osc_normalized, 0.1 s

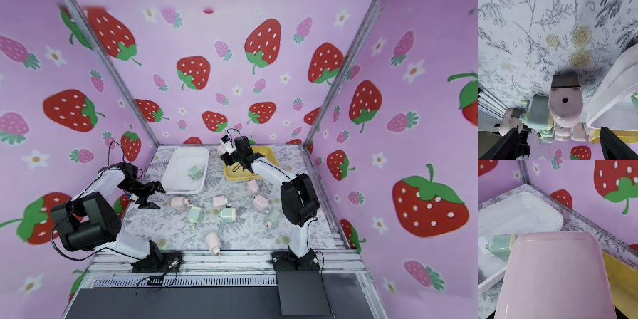R 479 14 203, 60 61 -52, 70 -71 -3, 57. L 252 339 122, -4 -46 -89, 100 -1 -4, 79. Camera -53 -57 801, 64 0 -77, -1 -100 0

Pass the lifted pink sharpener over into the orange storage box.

[0.113, -0.035, -0.051, -0.004, -0.006, -0.120, 0.66, 0.000, -0.004, 0.013, -0.005, 0.007, 0.009, -0.79]
